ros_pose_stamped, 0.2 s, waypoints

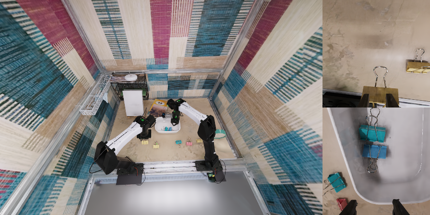R 323 -62 135, -8 8 -99, 97 -21 -10, 40. L 196 190 144, 5 13 -99, 1 -99 -13, 19. Camera -111 51 901, 63 -1 -78, -4 -100 -2
right_pose: {position: {x: 0.3231, y: -0.0624, z: 0.1353}, orientation: {x: -0.776, y: -0.627, z: 0.006, w: 0.058}}
right_gripper: {position: 0.0402}
left_pose: {position: {x: 0.1955, y: 0.1904, z: 0.1444}, orientation: {x: -0.998, y: -0.003, z: -0.026, w: 0.063}}
left_gripper: {position: 0.0190}

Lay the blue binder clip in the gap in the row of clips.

right_pose: {position: {x: 0.3274, y: -0.0530, z: 0.0964}, orientation: {x: -0.793, y: -0.607, z: -0.011, w: 0.056}}
right_gripper: {position: 0.0398}
left_gripper: {position: 0.0069}
